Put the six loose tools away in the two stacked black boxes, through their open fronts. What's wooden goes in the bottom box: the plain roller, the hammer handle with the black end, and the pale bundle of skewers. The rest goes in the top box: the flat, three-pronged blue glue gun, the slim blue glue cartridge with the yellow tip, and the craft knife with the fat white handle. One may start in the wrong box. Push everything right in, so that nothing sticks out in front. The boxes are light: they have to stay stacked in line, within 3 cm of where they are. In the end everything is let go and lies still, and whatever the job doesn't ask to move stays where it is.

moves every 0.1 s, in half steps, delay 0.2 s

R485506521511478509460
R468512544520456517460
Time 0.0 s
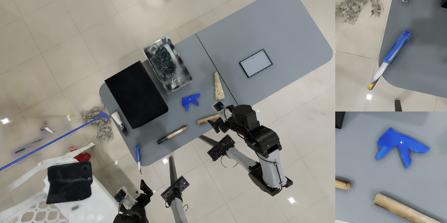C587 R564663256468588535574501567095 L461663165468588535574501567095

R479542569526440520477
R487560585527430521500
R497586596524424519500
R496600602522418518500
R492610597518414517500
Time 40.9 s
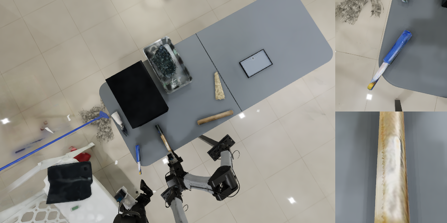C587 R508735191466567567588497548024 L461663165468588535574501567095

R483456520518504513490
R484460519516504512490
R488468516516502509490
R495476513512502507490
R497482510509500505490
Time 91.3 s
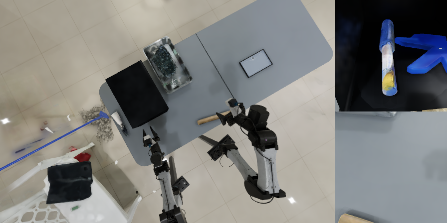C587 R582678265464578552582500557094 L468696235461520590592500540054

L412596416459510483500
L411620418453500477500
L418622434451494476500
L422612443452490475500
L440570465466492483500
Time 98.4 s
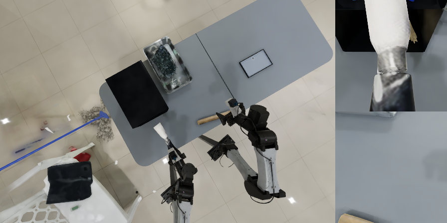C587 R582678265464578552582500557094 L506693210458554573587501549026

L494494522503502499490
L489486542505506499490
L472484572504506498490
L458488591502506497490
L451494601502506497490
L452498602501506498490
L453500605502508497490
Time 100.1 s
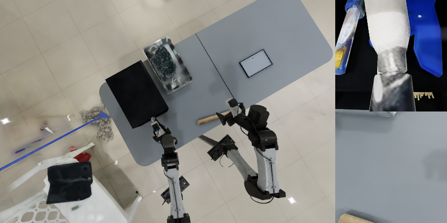C587 R582678265464578552582500557094 L484696244457555571586502551026

L498512515
L498514515501504498524
L496514514501504498525
L497512512501502498522
L499510506
L502508501
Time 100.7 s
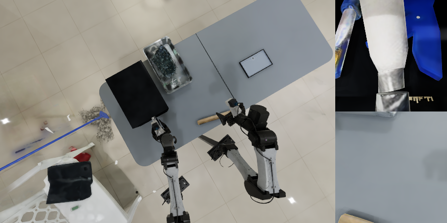C587 R582678265464578552582500557094 L484697246457554572586501550049

L503506499
L501504498
L495476509521498508514
L492446518544496516514
L496450507553496524508
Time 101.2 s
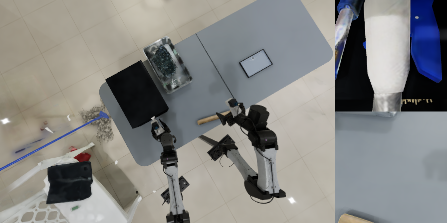C587 R582678265464578552582500557094 L484698247458554573587500550052

L503456488554494527500
L509454477554494527500
L513442478557494529500
L515444479556494528500
L514460476549494526500
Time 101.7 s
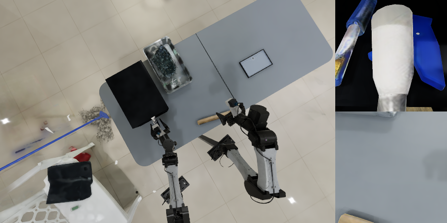C587 R582678265464578552582500557094 L483698245452529583586498550063

L513498478527496521486
L512532479510498515486
L509522484504498509492
L508510486
L509500489
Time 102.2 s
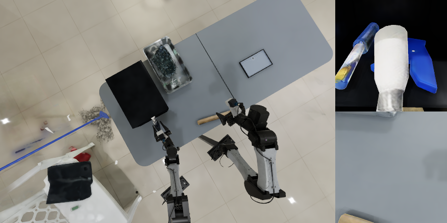C587 R582678265464578552582500557094 L485698243449509586586499551049

L509502489
L509508489
L509512489
L506510490
L503504495
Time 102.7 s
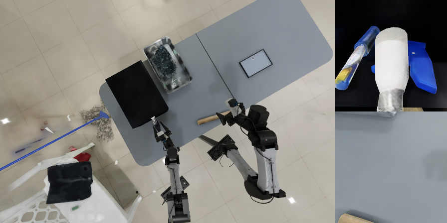C587 R582678265464578552582500557094 L485699242449507586586500551049

hold
L500496500
L500496500
hold
hold
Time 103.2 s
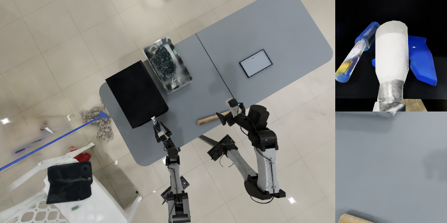C587 R582678265464578552582500557094 L486699242448508585586501552049

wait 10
L507480488514508504513
L513462478528518507513
L512480468532518509507
L509496468531516511500
L500536477514510508490
L497578485497506505490
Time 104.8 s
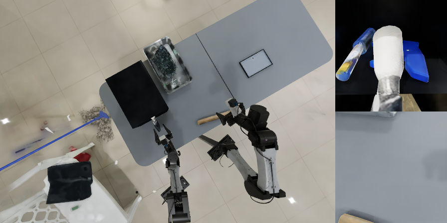C587 R582678265464578552582500557094 L488698238453499588588498547062

L498564492492504502495
L498536496
L497512498
L496510500
L496514500
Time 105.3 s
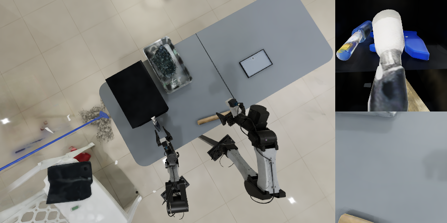C587 R582678265464578552582500557094 L488706235456497590590500544052

L496516500
L497518501
L498514499
L500508500
hold
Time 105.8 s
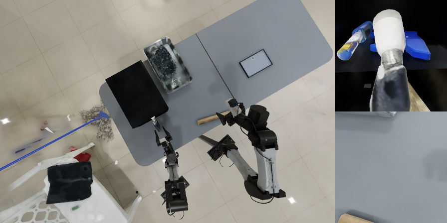C587 R582678265464578552582500557094 L488707235456497590590500544052

hold
hold
L500502500500500500460
L500504500500500500460
L500518500486500496466
L499532497472500493476
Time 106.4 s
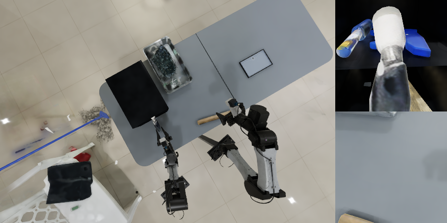C587 R582678265464578552582500557094 L488707235457497590590500543029

L501514498466500492476
L501500498462500490476
L496472507469502489490
L494448515481502489490
L487444530490502489490
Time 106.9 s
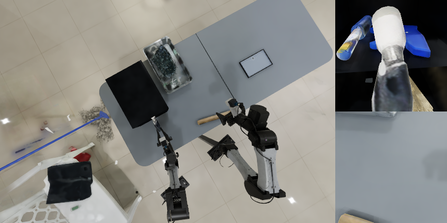C587 R582678265464578552582500557094 L488704235457508590590504543025

L485442538496502491490
L478458550498502492490
L472470556500500493490
L468482562500500493490
L467498564498500492490
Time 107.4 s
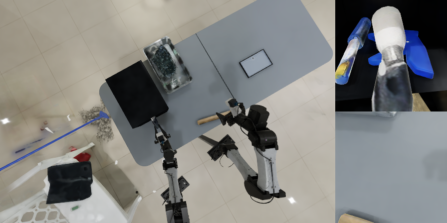C587 R582678265464578552582500557094 L484697241458514590591504542025

L468506562497500494490
L466498561500500493490
L470488556503498495490
L474482549505498496490
L484482532505498496490
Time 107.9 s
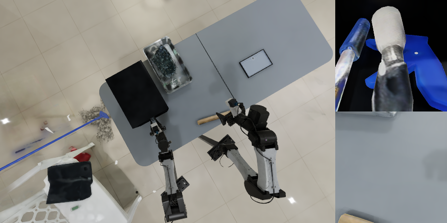C587 R582678265464578552582500557094 L477700253458518589590503542025

L492482518505500496490
L497484510505500496490
L498484508505500496490
L498484508505498496490
L498484508505498496490
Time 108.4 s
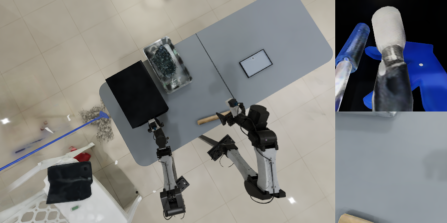C587 R582678265464578552582500557094 L475699257458518589590503543025

L497484505
L498486503
L499490502
L497492501
L498494499
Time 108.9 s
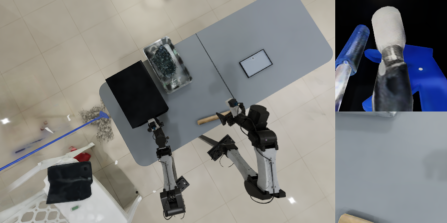C587 R582678265464578552582500557094 L475698258458517589590501543025

L500494500
L500496500
L500496500
L500496500
L502496501
L500496500
L500496500
L500496500
L500496500
L500496500
L500496500
L500496500
hold
L500496500
L500500500498500499490
L500506500495500497490
L500506500495500497490
L501506498494500499490
L501506498495500497514
L501504498495500497510
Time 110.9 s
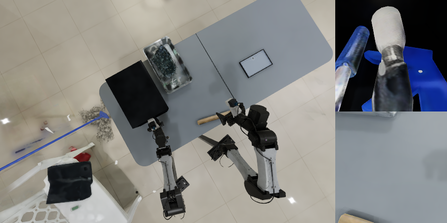C587 R582678265464578552582500557094 L475698259458518589590500543025

L501502498497500498508
L500506496
L501510494
L500508496
L508502475
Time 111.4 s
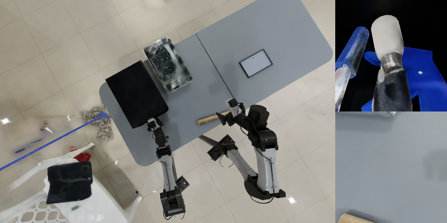C587 R582678265464578552582500557094 L475698259458518589590500543034

L515496455498498499500
L546492429495508497500
L572488419493518496500
L605502422487546495540
L638518434482570492540
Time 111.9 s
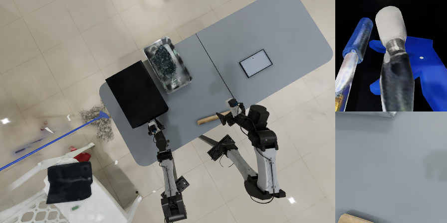C587 R582678265464578552582500557094 L477698251458522588590501543034

L645544450475586492521
L645564457468592495500
L643578465466596499500
L643582465465598500500
L640580466466598503500
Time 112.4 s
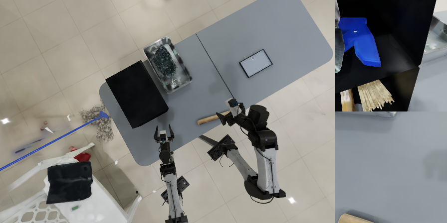C587 R582678265464578552582500557094 L497698240495531595600498505073

L641574473468598507500
L644574480470598508500
L649584475469600510500
L650586469471602511500
L642584462471602511500
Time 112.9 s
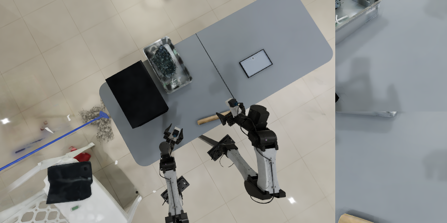C587 R582678265464578552582500557094 L519707239542548577589498454073

L633576466480600511500
L627570472487598511500
L605562483493580508500
L587556490498562503500
L553546480496540500500
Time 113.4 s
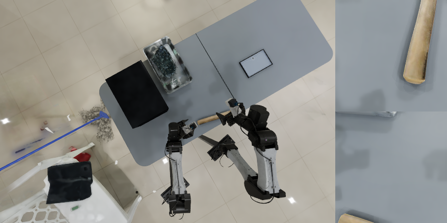C587 R582678265464578552582500557094 L543715242570560540550501413073

L532536477493526496500
L520528474491516495500
L517526480491512495500
L516526481492510493500
L515526483492508493500
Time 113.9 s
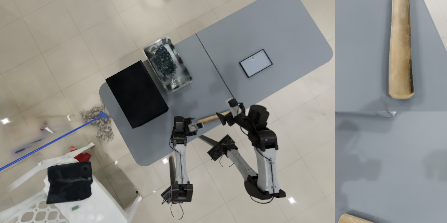C587 R582678265464578552582500557094 L550718243574562528532504405073

L513524486491506495500
L509518489493504496500
L505508491
L504500498
hold
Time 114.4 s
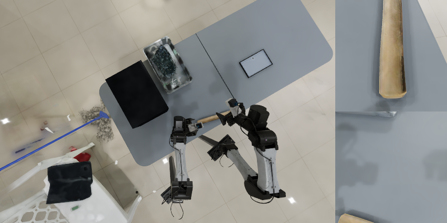C587 R582678265464578552582500557094 L551722241576561523530499405073

hold
hold
L517502519508498498500
L531506539516496493500
L551526544515496490500
L566550538509494489500
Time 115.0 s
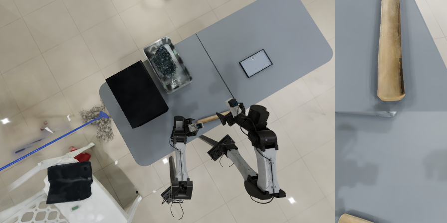C587 R582678265464578552582500557094 L553722242577560524529501404073

L565570524502494489500
L560574516496494491500
L544560516498494492500
L529548517499494495500
L518536513500494496500
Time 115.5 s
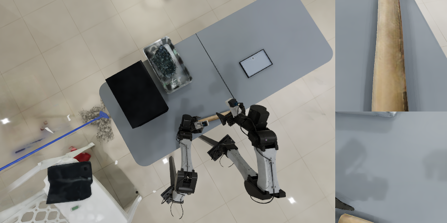C587 R582678265464578552582500557094 L566732245580555524528501404073

L511530509499494497500
L506520506
L501514505
L500512504498496499460
L498510503497496501460
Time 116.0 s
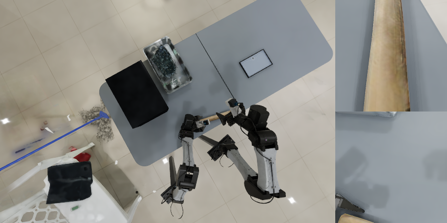C587 R582678265464578552582500557094 L570738246581553524528500404073

L498512503497496501460
L498508503498496499466
L498508503500496500469
L498508503500498500469
L497508501499498502469
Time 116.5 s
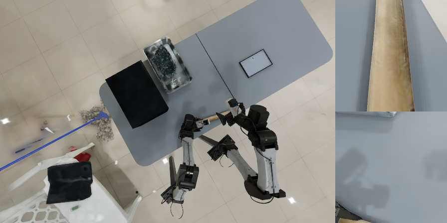C587 R582678265464578552582500557094 L570738246581553524529499404032

L487486502500492504490
L478464501498486508490
L447444488498468515490
L420424474496450523490
L388412451496432527490
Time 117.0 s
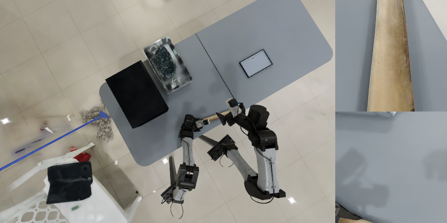C587 R582678265464578552582500557094 L570738246581553526532498405032

L362406447497418529490
L350414440500408523490
L349422437503404518490
L359436427510400511490
L365446417515398506490
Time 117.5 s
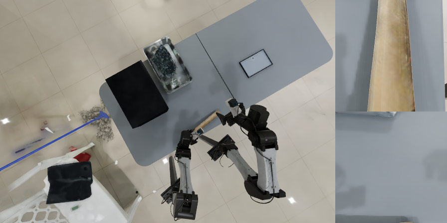C587 R582678265464578552582500557094 L551729227557568546566496425032

L375462401520394505490
L378472392522392506490
L389476401529394505490
L399476411534398506490
L409468442537404503490
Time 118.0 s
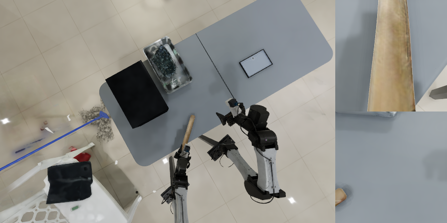C587 R582678265464578552582500557094 L530728200519570568596500473032

L411458467541406501490
L416456488539412500490
L419460497538414499490
L425468505531422502490
L430474513526428503490
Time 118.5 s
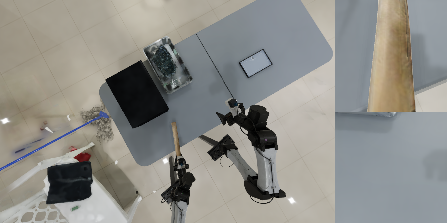C587 R582678265464578552582500557094 L520730186484562577598502519032

L442472520523440504490
L456460532526452503490
L470450536529466503490
L477450528526476503490
L481452524523482504490
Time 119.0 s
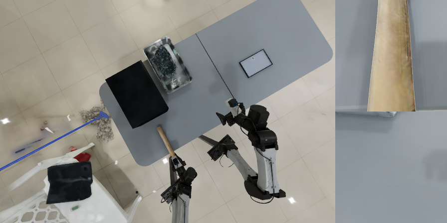C587 R582678265464578552582500557094 L512734185459561568587505548032

L482454522522486506490
L483454520520488505490
L483456520519488507490
L485460517518488506490
L487466514513490505490
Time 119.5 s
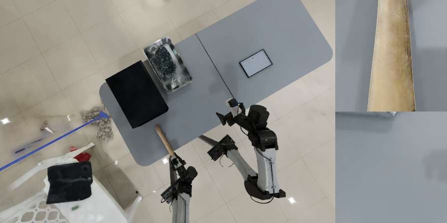C587 R582678265464578552582500557094 L512733186457559568585502552032

L488480505509494505490
L493492500
L495500497
L498506496
L500508496
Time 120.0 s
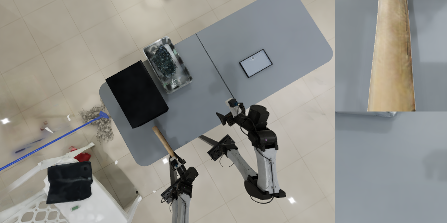C587 R582678265464578552582500557094 L510728189452552571583499556032

L500508496
L500508496
L500508496
L500508496
L502506497
L501504498
L503504499
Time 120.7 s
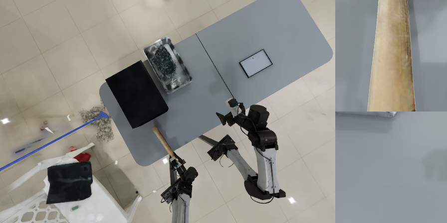C587 R582678265464578552582500557094 L510728188452552570583500556032

L501504498
L501504498
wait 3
L504490533506510494490
L504480565511520490490
L479482583508520493490
L462484593506520497490
L450482603505518499490
L447478610507518500490
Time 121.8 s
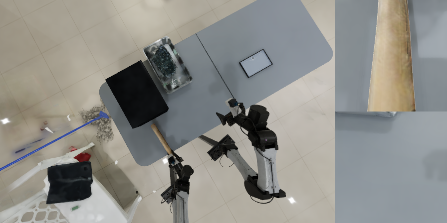C587 R582678265464578552582500557094 L505730193454555570584500555032

L447474615508518498490
L446476612508518498490
L441478609508518498490
L440480606507518500490
L438482607507518500490
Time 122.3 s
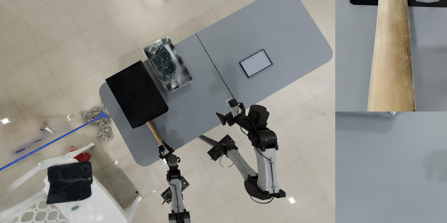C587 R582678265464578552582500557094 L489731209456558568584502554032

L437480609507516500490
L439484605509512501490
L442492600509510501490
L461508579507508500490
L475520562505508499490
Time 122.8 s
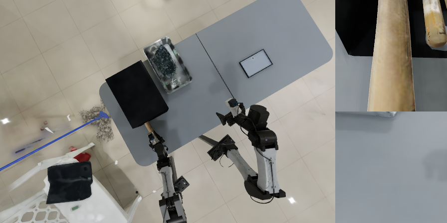C587 R582678265464578552582500557094 L473731227457557570586502551032

L489522542504506498490
L496518535505506499490
L498498531509506501490
L500494523507506500490
L501492519505504499490
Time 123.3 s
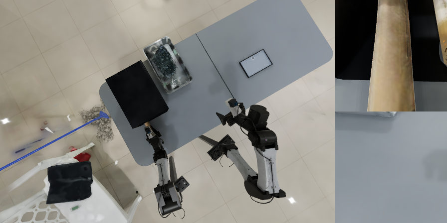C587 R582678265464578552582500557094 L468737235458558570586502551032

L502492517505504499490
L502492517505504499525
L502492517505504499525
L503492515505504499522
L502498508
